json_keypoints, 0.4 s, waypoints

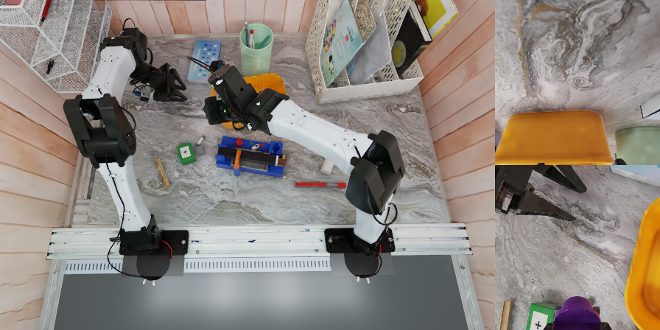R 353 124 166, 42 57 -71, 42 -81 -40, 27. L 459 230 80, 6 -57 -82, 100 8 2, 39. Camera -18 20 808, 30 1 -95, -1 -100 -1
{"right": {"points": [302.6, 55.7, 250.8, 343.3, 143.2, 175.6, 363.3, 104.6, 156.6]}, "left": {"points": [452.3, 298.0, 178.9, 488.8, 232.0, 80.9, 429.5, 227.3, 80.0]}}

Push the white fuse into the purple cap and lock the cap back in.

{"right": {"points": [296.2, 16.4, 262.2, 290.4, 100.3, 174.7, 317.1, 79.4, 160.6]}, "left": {"points": [434.2, 287.1, 188.3, 460.9, 218.9, 88.7, 407.0, 241.4, 76.6]}}
